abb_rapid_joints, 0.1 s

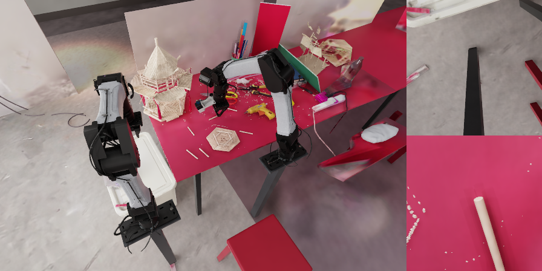R joints 24 113 81 -57 1 -56, 337 -164 46, 1 0 -100, 98 -18 1, 30. L joints -12 91 85 -84 0 1, 269 253 176, -1 0 -100, -22 -97 0, 32. Camera -323 254 836, 56 -28 -78, -46 -89 0
T_ROB_R: MoveAbsJ [23.5,113.0,81.3,-57.5,0.6,-56.0], vmax, fine, tool0;
T_ROB_R: g_MoveTo 30.1;
T_ROB_L: MoveAbsJ [-11.9,91.0,84.6,-84.0,0.2,1.0], vmax, fine, tool0;
T_ROB_L: g_MoveTo 32.3;

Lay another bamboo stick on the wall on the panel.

T_ROB_R: MoveAbsJ [22.1,116.8,84.7,-57.9,0.4,-66.7], vmax, fine, tool0;
T_ROB_R: g_MoveTo 30.2;
T_ROB_L: g_MoveTo 33.3;
